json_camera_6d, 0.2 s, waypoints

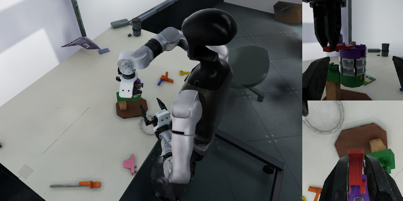R -81 -26 829, 0 64 76, -100 -7 6, 14. L -3 10 811, -43 -85 31, 89 -35 29, 69. Camera 825, 0 -64 -77
{"right": {"position": [-0.081, -0.026, 0.829], "rotation": [-0.092, 0.762, -0.642, -0.996, -0.073, 0.057], "gripper": 0.014}, "left": {"position": [-0.003, 0.010, 0.811], "rotation": [0.142, -0.403, -0.904, 0.890, -0.347, 0.295], "gripper": 0.069}}

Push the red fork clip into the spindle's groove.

{"right": {"position": [-0.084, -0.033, 0.832], "rotation": [-0.094, 0.764, -0.638, -0.995, -0.088, 0.042], "gripper": 0.000}, "left": {"position": [-0.003, 0.010, 0.811], "rotation": [0.143, -0.403, -0.904, 0.890, -0.347, 0.295], "gripper": 0.070}}
